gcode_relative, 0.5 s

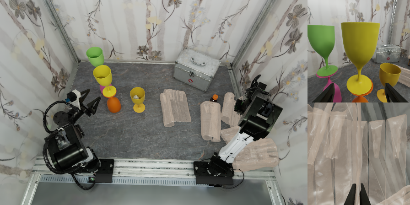R 319 -500 47, 16 -6 -99, -39 -92 -1, 6. L 286 308 237, 80 -59 11, -59 -81 2, 74. Camera -190 9 951, 53 0 -85, 2 -100 1

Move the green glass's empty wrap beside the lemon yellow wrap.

T1 G91 G1 X-20.1 Y7.8 Z78.2 A0.3 B0.4 C-0.2 S0.0
T2 G91 G1 X0.0 Y0.0 Z0.0 A0.0 B0.0 C0.0 S74.2
